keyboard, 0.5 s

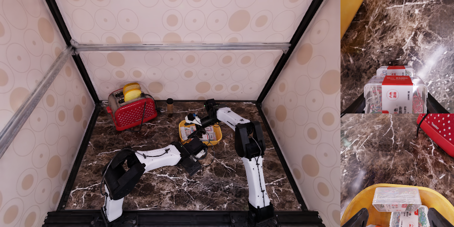R 106 816 565, -82 57 -10, -13 -2 99, 81. L 110 830 365, 30 93 21, 58 0 -82, 68. Camera 895, 0 76 65, 100 0 0

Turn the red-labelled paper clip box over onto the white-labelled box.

R> a12 f8 s2 L> f12 x11
